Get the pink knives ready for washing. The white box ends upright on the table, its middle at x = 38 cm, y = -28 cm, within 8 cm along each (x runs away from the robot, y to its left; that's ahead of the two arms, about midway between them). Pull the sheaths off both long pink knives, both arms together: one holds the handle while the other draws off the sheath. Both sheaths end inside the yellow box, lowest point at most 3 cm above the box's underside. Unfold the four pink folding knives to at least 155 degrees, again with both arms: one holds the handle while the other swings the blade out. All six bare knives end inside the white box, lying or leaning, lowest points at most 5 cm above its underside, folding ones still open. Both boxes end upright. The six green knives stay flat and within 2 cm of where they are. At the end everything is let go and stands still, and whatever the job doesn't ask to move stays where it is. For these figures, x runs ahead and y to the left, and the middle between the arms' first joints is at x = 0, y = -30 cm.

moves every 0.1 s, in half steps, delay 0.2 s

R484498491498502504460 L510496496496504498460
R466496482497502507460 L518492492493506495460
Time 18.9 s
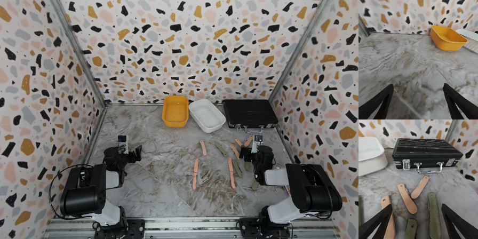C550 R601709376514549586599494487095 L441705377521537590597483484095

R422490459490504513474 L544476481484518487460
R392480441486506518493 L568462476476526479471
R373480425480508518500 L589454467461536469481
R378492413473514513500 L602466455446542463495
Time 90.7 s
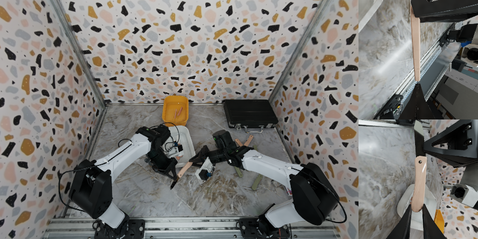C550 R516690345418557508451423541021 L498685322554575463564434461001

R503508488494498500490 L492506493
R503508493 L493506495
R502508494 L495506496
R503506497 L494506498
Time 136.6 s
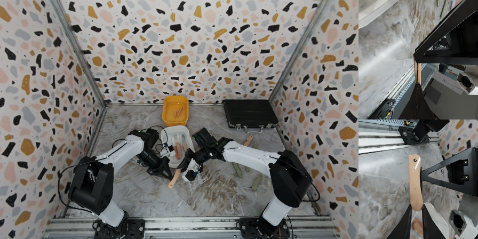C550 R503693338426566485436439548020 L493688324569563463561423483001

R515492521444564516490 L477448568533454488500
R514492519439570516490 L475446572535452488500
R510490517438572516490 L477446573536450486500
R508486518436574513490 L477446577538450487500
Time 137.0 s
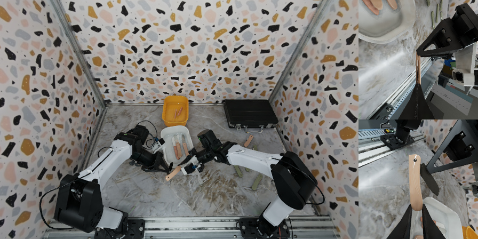C550 R504693340418557490456449574020 L489682331576564487562423485001

R501482518437578511490 L476446581540448486500
R499478519437580511490 L476446581542450487500
R491474516435582510490 L476450579544450488500
R487470516437584511490 L478450582546448488500
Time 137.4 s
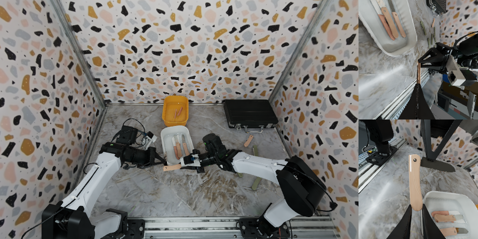C550 R504691340414551501486474596020 L485675339579559517561421490001

R482464517438586509490 L478448580547448487500
R477454519442588511490 L479446578547448485500
R478450521450580512490 L483446573545454486500
R479446526459574511490 L487444568542458487500
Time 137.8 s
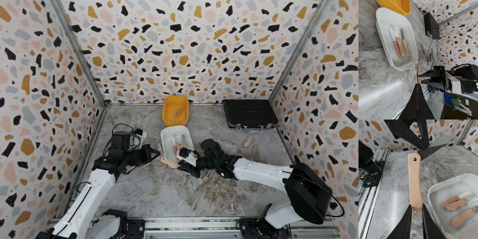C550 R502690339417554514517501599020 L481672346574552543560420493001

R485450526472558510490 L493448555535468488500
R491456522484544508490 L496454542530476491500
R496466520495530507490 L499460530522486494500
R499474519501520507490 L499466523517490496500
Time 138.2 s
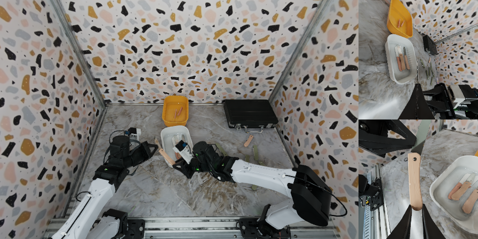C550 R497686338424559526549525584020 L479669353564541565558419493001

R501476518504514506490 L499468519515494495500
R503478519507510505490 L500470517512494496500
R503480519507508505490 L500472517512496496500
R503480519509508506490 L500472517512496496500
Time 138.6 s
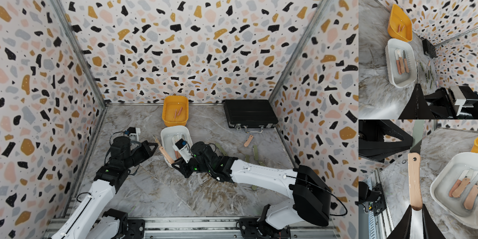C550 R496684339426560530555530578020 L479668355562537569558419492001

R504482517509508504490 L500472515512496496500
R503484514507506503490 L499476513510496496500
R504486510506506502490 L500480511508498497500
R504492506 L499486508
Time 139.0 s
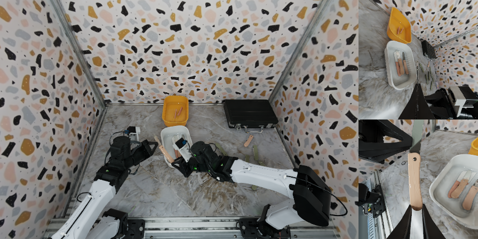C550 R496683340426559532557529577020 L479667356561535571558419490001

R503496503 L498492504
L499496502
hold
hold
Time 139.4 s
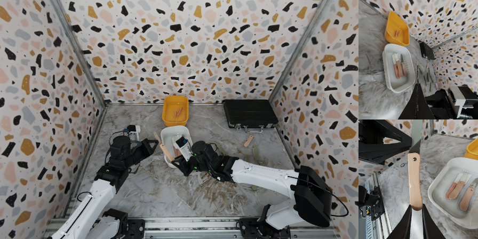C550 R496681341426558535558528577020 L479665357562532572557419487001

hold
L498500499498498499522
L498500499498498499522
R500502496 L498500499499500502515
R497502492
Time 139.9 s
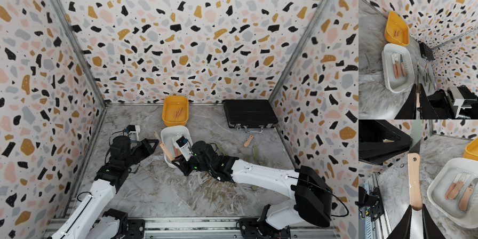C550 R496681341426558536559528576020 L479664357562532572556418489007

R497502492 L499506497501502507500
R499502493 L499508497501502507500
R498502495 L487504484
R498502495 L477498471
